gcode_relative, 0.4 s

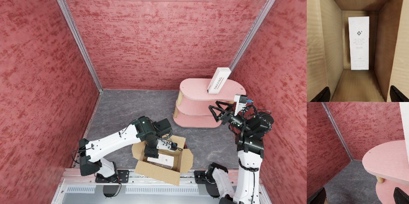R 251 -248 412, 76 65 1, 61 -70 -37, 89. L 94 42 226, -4 -20 -98, -98 19 0, 77. Camera -128 61 899, 63 0 -78, 1 -100 1

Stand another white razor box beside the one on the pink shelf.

T1 G91 G1 X-0.7 Y-0.1 Z0.3 A0.0 B0.0 C0.0 S90.3
T2 G91 G1 X-0.6 Y-3.8 Z-23.0 A-0.4 B-0.2 C0.3 S76.1
